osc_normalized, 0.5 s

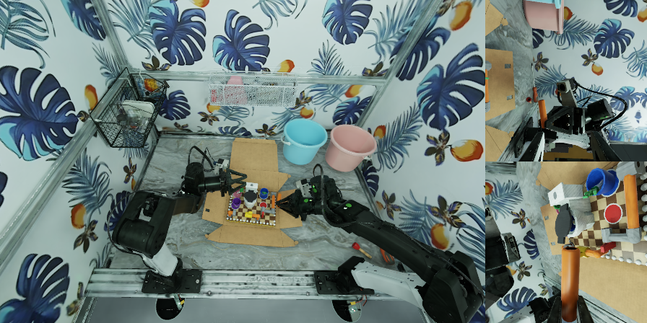R 232 -79 173, 34 74 -58, -25 -53 -81, 14. L 309 65 216, 18 -98 -3, 5 -2 100, 43. Camera -135 84 854, 64 -2 -76, 0 -100 3

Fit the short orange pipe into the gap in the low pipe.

[0.175, 0.203, 0.057, 0.372, -0.097, 0.090, 0.83, 0.001, -0.001, -0.001, 0.003, -0.003, 0.006, 0.06]
